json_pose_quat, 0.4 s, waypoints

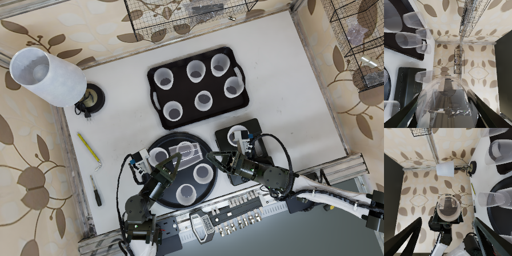R 230 8 257, 61 79 2, -4 5 -100, 94. L 256 111 261, 57 -82 -7, 4 -6 100, 74. Camera 254 64 974, 11 -3 -99, -29 -96 0
{"right": {"position": [0.230, 0.008, 0.257], "rotation": [0.681, -0.657, 0.246, -0.209], "gripper": 0.094}, "left": {"position": [0.256, 0.111, 0.261], "rotation": [0.650, 0.697, 0.222, 0.205], "gripper": 0.074}}

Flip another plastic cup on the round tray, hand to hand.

{"right": {"position": [0.260, 0.054, 0.255], "rotation": [0.678, -0.661, 0.246, -0.208]}, "left": {"gripper": 0.033}}
